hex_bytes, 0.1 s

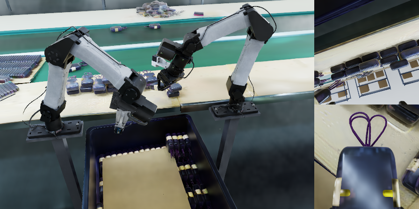R 35 594 943, -38 89 24, 67 9 74, 60. L -125 594 807, -13 60 78, -96 -27 5, 60. Camera 697, 0 60 80, 100 0 0

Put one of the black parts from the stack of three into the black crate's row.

7FB76483E87C7607A37DE8417DC7B884D79C8AD5EE
